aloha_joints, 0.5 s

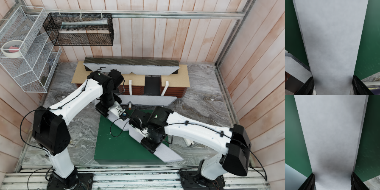R joints 62 88 74 -76 1 11, 126 -73 146, 1 1 -100, 76 -65 0, 59. L joints -31 105 93 -78 1 99, 291 127 146, 0 -1 -100, -77 64 0, 59. Camera -123 -11 898, 56 -2 -83, -2 -100 1
[-0.537, 1.829, 1.626, -1.366, 0.014, 1.725, 0.65, 1.087, 1.538, 1.300, -1.325, 0.011, 0.197, 0.65]

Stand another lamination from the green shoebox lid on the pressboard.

[-0.427, 1.616, 1.543, -1.047, 0.070, 1.698, 0.54, 1.094, 1.683, 1.633, -1.551, 0.477, 0.057, 0.53]
